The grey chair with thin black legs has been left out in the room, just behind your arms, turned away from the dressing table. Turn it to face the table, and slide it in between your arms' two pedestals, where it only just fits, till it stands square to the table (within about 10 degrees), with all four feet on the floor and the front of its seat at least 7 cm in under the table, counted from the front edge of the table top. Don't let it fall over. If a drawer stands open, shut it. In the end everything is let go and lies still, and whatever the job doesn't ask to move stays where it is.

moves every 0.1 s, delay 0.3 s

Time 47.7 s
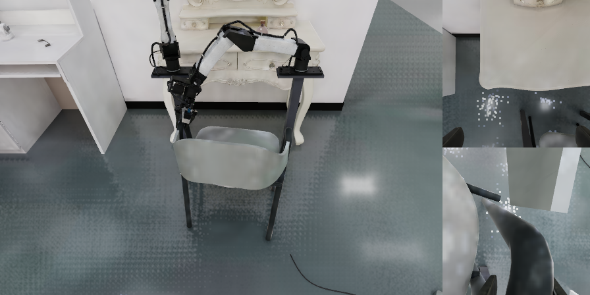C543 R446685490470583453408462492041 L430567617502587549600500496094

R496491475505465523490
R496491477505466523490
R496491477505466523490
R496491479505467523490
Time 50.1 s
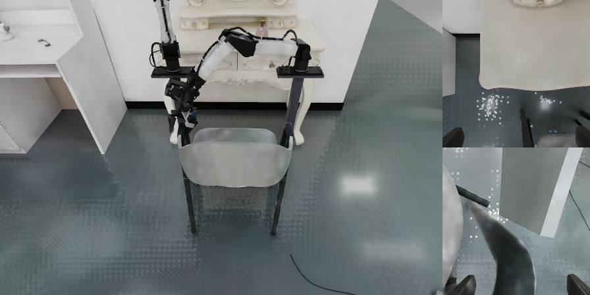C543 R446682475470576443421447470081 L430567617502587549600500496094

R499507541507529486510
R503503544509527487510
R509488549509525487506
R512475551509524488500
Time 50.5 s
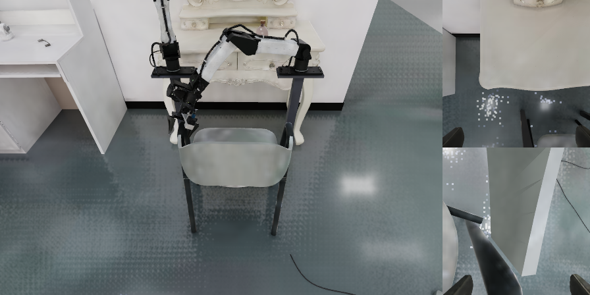C543 R447681471468574441416449481088 L430567617502587549600500496094

R524461545508524488500
R533454541507525488500
R549469527504527484500
R559487513502528482500
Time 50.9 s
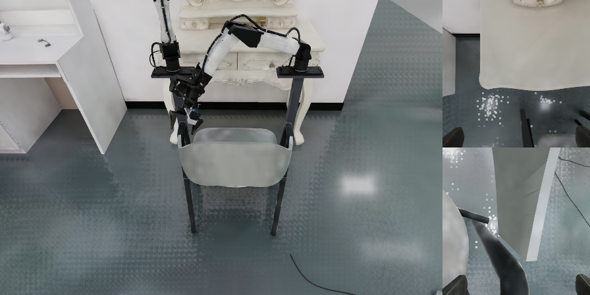C543 R452671473469575442415450481093 L430567617502587549600500496094

R568515498501529479500
R572534491500529477500
R564546491500531478500
R553548494501533480500
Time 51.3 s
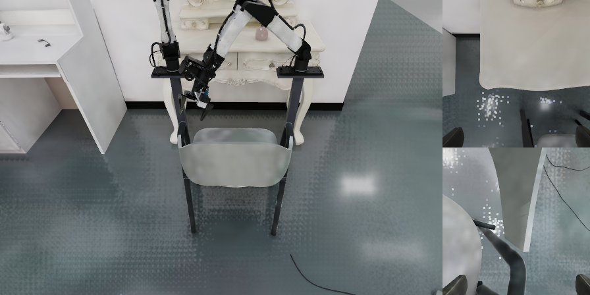C543 R469656469470573439413453487093 L430567617502587549600500496094

R541549493501534483500
R536555492501534484500
R533571494502533484500
R533587499505533482500
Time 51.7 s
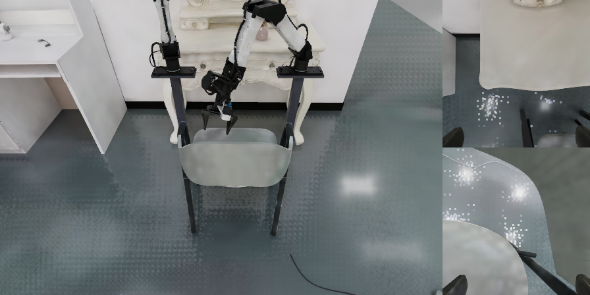C543 R492665453478572434407464492093 L430567617502587549600500496094

R525593501507532483500
R514589499507532485500
R494575497507531490500
R483565500507530492500
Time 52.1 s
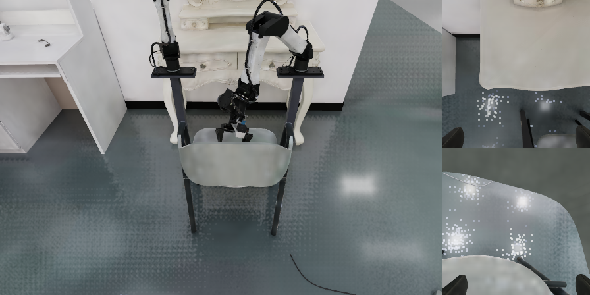C543 R508682439481570431404472497093 L430567617502587549600500496094

R478554511508529493500
R478549522510528492500
R483543533512527491500
R486539538512526491500
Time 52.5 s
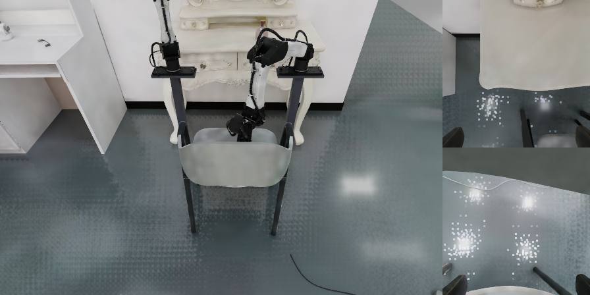C543 R509696426480568429404473501093 L430567617502587549600500496094

R489537541513525490500
R490537541513525490500
R490537541513525490500
R490537542513525491500
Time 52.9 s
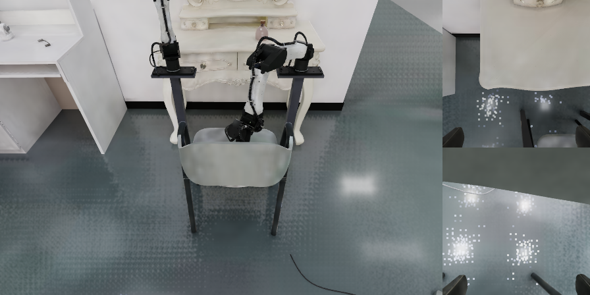C543 R508698424479567429404473504093 L430567617502587549600500496094

R491534540512523491500
R491527534511521492500
R491518527509518494500
R489510519506515497500
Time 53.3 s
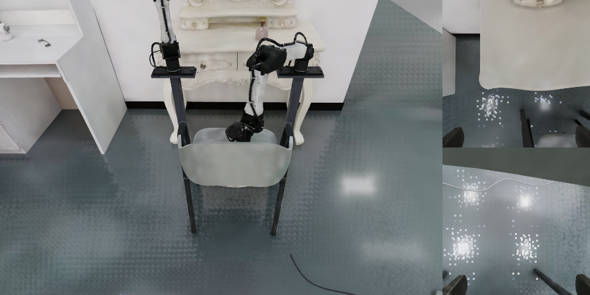C543 R508702427477570432403476508093 L430567617502587549600500496094

R489505513503511498500
R491502508502508499500
R495500503501505500500
R498499500
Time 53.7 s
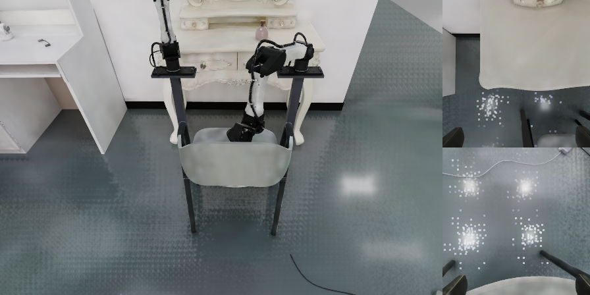C543 R507707433473576440404480517093 L430567617502587549600500496094

R500498498
R501498497
R502498497
R502498497
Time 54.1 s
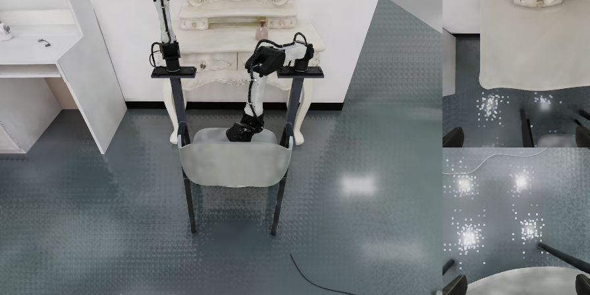C543 R506707434470577443405480523093 L430567617502587549600500496094

R501498497
R500498498
R500498498
R500498498
R500498498
R500498499
R500498499
R502500498499498501500
R505501496
R504511489500497500500
R504521482
R504531474502497500500
R506537473505498499500
R507540476509498498500
R505541479512499497500
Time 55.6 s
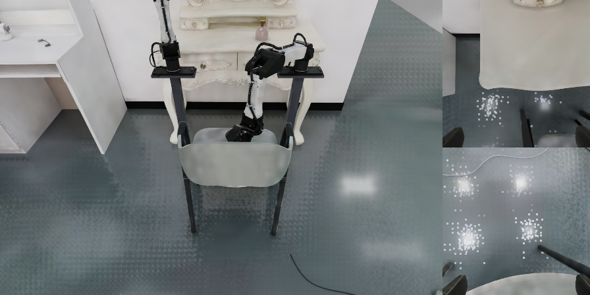C543 R505711430470576442405479521093 L430567617502587549600500496094

R504543489516500497500
R505546498520501496500
R507539504519500496500
R510531507517499497500
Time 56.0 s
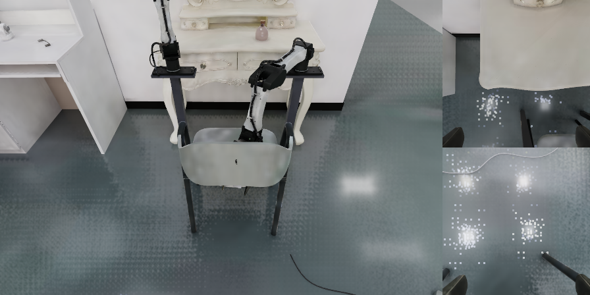C543 R504722421473579445404479517093 L430567617502587549600500496094

R510522516514500497500
R508516521510500498500
R507512524508500499500
R506509526506500499500
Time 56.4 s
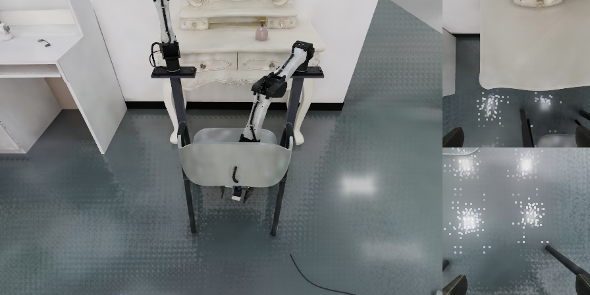C543 R505729419475586455403480515093 L430567617502587549600500496094

R500502519504500501500
R496498512504501501500
R498504517507501500500
R500508522509502499500
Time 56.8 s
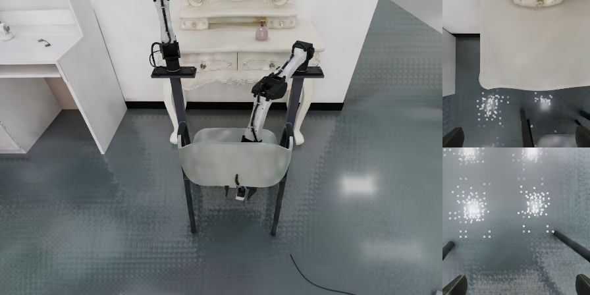C543 R510734426479589460402482513093 L430567617502587549600500496094

R501511528510502498500
R503514532512502497500
R505518537514503496500
R507521542515503496500
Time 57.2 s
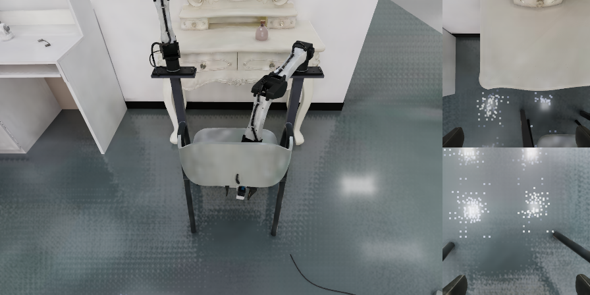C543 R510734426478589460402482513093 L430567617502587549600500496094

R509524547517503495500
R511527552519504494500
R513530557521504493500
R515533562522504493500
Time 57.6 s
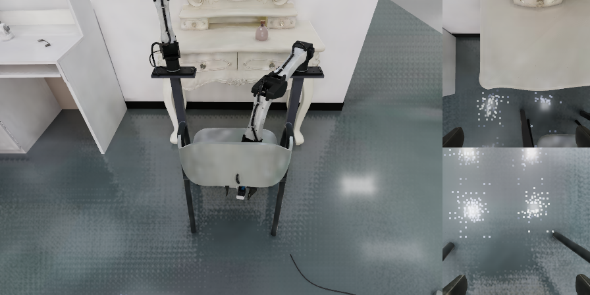C543 R510734426478589460403482513093 L430567617502587549600500496094

R517535567524504492500
R520538572526504491500
R521540576527504491500
R523542581529504490500
R525544585530504489500
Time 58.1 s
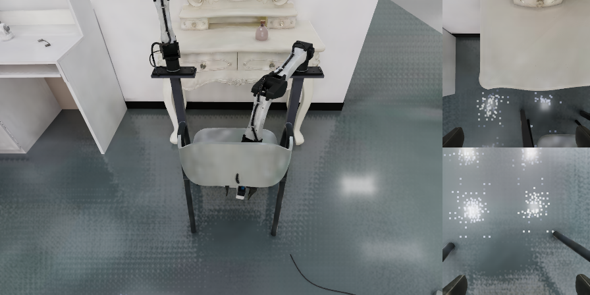C543 R510734426478589460403482514093 L430567617502587549600500496094

R527546590531504489500
R529548594533504488500
R531550599535505487500
R533552603536505487500
R535554608537505486500
R537556613539505485500
R539558617540505485500
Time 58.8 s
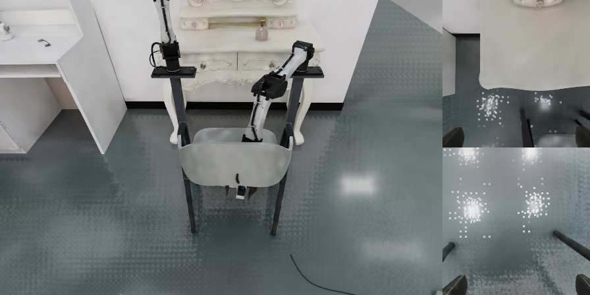C543 R510734427478589461403482514093 L430567617502587549600500496094

R542560621542505484500
R544561626543506483500
R546563631545506483500
R548564635546506482500
R550565640547506481500
R552566644548506481500
R553564648547506481500
